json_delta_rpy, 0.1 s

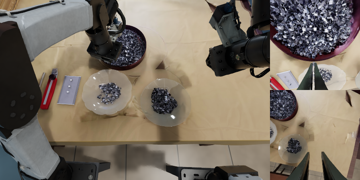R 309 -198 193, 47 8 -88, 32 -94 8, 32. L 392 117 62, 12 -4 -99, -30 -95 0, 6. Camera 59 1 549, 40 3 -92, 4 -100 -2

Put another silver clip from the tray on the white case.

{"left": {"position": {"x": -9.1, "y": 9.3, "z": -1.1}, "rotation": {"roll": -0.1, "pitch": -0.1, "yaw": 1.6}, "grip": 0.05}}
